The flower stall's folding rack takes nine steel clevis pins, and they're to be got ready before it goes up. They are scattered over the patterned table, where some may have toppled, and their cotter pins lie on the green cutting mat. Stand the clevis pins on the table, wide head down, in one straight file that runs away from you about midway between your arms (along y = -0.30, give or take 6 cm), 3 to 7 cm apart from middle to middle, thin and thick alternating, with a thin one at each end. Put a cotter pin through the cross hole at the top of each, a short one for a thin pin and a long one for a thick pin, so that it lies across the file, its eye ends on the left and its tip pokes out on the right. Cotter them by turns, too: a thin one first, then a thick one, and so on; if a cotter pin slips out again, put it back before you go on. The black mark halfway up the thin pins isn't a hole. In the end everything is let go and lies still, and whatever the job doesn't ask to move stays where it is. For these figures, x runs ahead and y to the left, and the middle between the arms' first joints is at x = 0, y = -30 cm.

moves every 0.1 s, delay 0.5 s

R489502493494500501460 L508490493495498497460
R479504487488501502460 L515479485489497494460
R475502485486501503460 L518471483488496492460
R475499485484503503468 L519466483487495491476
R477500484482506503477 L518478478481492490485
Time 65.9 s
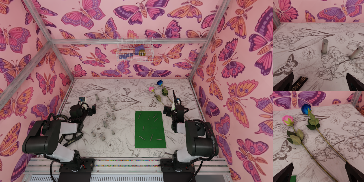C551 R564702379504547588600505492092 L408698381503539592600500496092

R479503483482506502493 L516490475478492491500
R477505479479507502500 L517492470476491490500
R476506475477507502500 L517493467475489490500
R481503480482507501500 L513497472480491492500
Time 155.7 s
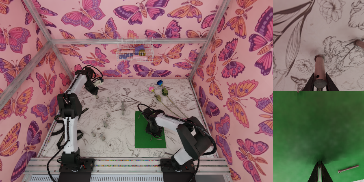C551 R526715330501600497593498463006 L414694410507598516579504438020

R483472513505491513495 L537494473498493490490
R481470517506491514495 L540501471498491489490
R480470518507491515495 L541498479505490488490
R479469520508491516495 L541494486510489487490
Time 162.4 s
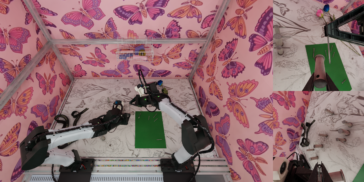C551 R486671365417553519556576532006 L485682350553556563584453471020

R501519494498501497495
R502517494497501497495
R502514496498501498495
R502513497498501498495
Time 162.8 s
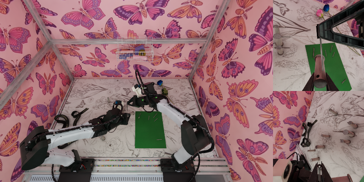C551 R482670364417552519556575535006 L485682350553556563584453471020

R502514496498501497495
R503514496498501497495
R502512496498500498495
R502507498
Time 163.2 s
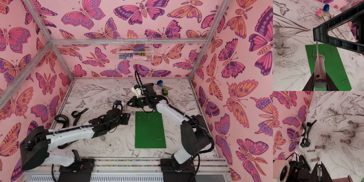C551 R482671364417553520556575534006 L485682350553556563584453471020

R501504497
R500503496
R501503495
R501500495
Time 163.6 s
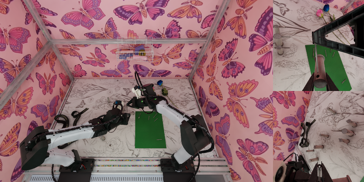C551 R482674363418554519558575533006 L485682350553556563584453471020

R501498495
R501498496 L499499502
R501498496 L498499502
R501498496 L499499502
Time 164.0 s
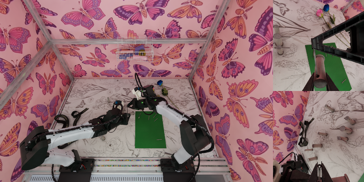C551 R482676362419555519558575532006 L486682349553556563584453471020

R501498496 L499499502
R501498496
R501498496
R500500497
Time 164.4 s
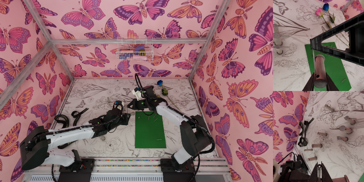C551 R482676362419555520558575533006 L486682349554557563583453471020

R500501497
R500501498
R500501498
R500501498
R500501498
R500501498
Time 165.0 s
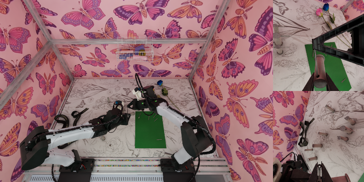C551 R483675361418554520558575533006 L486682349553557563584453471020

R500501498
R500501498
R500501498
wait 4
R501499499499500500495
R502498498498501501495
R502498498
R501499499
hold
R500498501
R500498501
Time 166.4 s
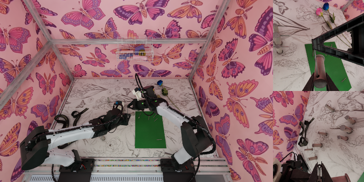C551 R483675361419555520558575533006 L486682349553557562584453471020

R500498501
R500498501
R500498501
R500498501
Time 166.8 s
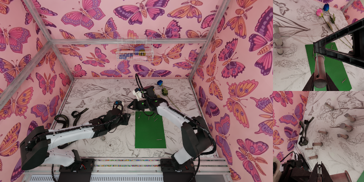C551 R483676360419555519558575531006 L486682349553557563584454471020

R500498501
hold
hold
hold
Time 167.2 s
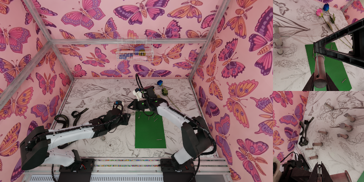C551 R483676360419555519558576530006 L486682349553557563584454471020

R500499500503498499495 L499500499501502501490
R501498499506497499495 L499500499502503503490
R500498498508496499495 L499500499504505504490
R499498497509495498495 L498500499504505505490
R498499497509495498495 L498501500505505506490
R498499497509494497495 L497501500505505506490
R497500497509494497495 L497502499505506506490
R497500496509494497495 L497502499505506506490
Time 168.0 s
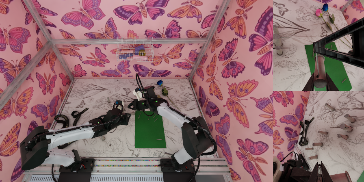C551 R484675360418554520557575533006 L486682349554556563584455468020

R497501496509495497495 L496503498505506506490
R497501496509495497495 L497503498505506506490
R497501496509495497495 L497504497505506506490
R496501496509495497495 L497504497505506506490
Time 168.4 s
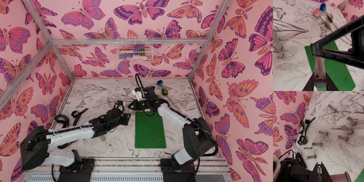C551 R483674360418553520556572542006 L486681350554556563584461462020

R497503495507496497495 L497504496503505504490
R498505493505498498495 L497505495501504503490
R499506493504499498495 L497505494500503501490
R499505494504500499495 L498506494
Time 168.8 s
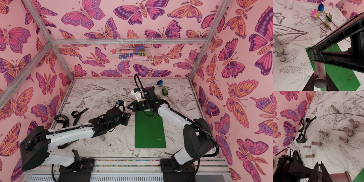C551 R483674359417553519555568549006 L486681350555555563584467456020

R498501499504500499495 L498506493
R498501499504501499495 L497506494
R498501499504501500495 L498504495
R499501500504501500495 L498504497
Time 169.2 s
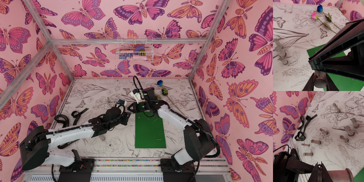C551 R483676355418554518554565552006 L486681351555554564583471453020

R499500502503501499495 L499502498
R499500503503501499495 L498501500
R499500503503501499495
R498500503503501499495 L498501500
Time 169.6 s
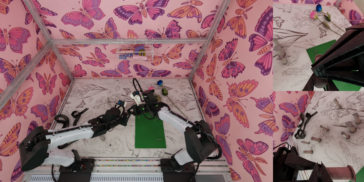C551 R483677353418554517554565553006 L486681350556554562582470451020

R499500503502501499495 L498501500
R499500503 L498501500
R499500503 L498501501
R500500503 L499501500
R500500503
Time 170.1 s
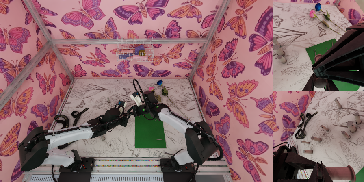C551 R483677353417553518553565554006 L486682349557555562582470451020

R500500503
R500500503
R500500502
R500500502
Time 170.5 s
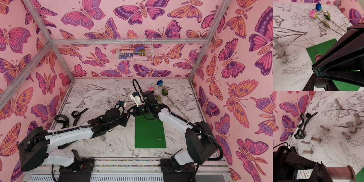C551 R483677353418554518554564555006 L485682349556555562582471451020

R500500502
R500500502
R500500502
R500500502
R500500502
R500500502501501500514
R500499502501501500513
R500499502500501500511
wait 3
R513494497501499498500
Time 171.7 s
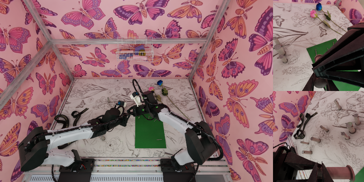C551 R483677353418554520555563555018 L485682349555555562583471452020

R527489493503497495500
R528488491503497495500
R528495485505493491500
R524507478507489486500
R525520473507486481500 L499500500493497499490
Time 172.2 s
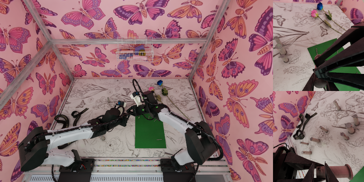C551 R483677353418554520555563555018 L485682350555556562583471452020

R529525473508486479500 L497500501487493498490
R531525474509485478500 L495500501481489497490
R532526473509485477500 L494498502479486497490
R533529472508484477500 L492503502477484498490
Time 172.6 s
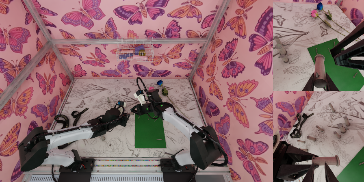C551 R491675353422559521558555560018 L485682349555556562583471452020

R534531471507484476500 L490510500475483500490
R535533470505483476500 L489515498474483502490
R536535468503482475500 L488516497474482503490
R536535467502481475500 L487515496475481503490
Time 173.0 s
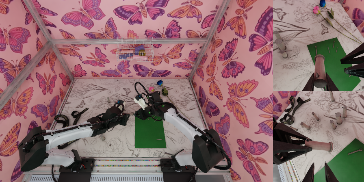C551 R497680347431571518557537573018 L484680350553561559585462463020

R536535466502481476500 L487514496476481503490
R537534466501481476500 L486514496476480504490
R537533466500480476500 L485514496476479504490
R537532467499480476500 L484514496478478507490
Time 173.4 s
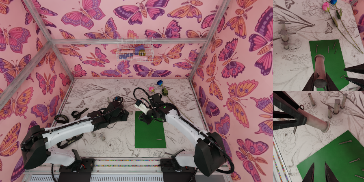C551 R505685343444581517551518584018 L483679351546571553588454486020

R537532466498480476500 L483514494481477509490
R538532465497479476500 L482514494482476512490
R539531465496479476500 L479514494484475515490
R540530465495479476500 L477514494484475516490
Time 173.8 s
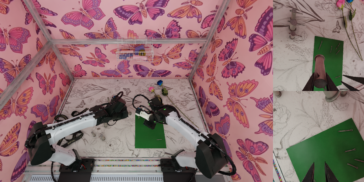C551 R512693337459590514538503592018 L481679351537580546588453511020

R540530465494479476500 L477514492484475517490
R539531466493481478500 L476514491483475517490
R537533468493482479500 L475514490483475516490
R530534473493488484500 L473514488482475515490
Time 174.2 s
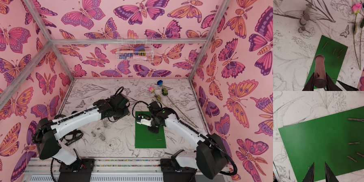C551 R520700331475596510519495598018 L480679353525588541584459536020

R522534479493492488500 L471514487481474515490
R516525484494496492500 L472514487480474514490
R513516486494498494500 L472515487480474512490
R512510486495499495500 L471518486479474511490
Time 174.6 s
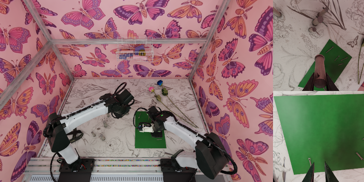C551 R527707326491599506500494600018 L479680354511593534575470559020

R512509484494499495500 L473520484479474509490
R513509483493499494500 L476532487481480509490
R514509482493499494500 L480544490484486509490
R513508483493499495500 L483544490487492509490
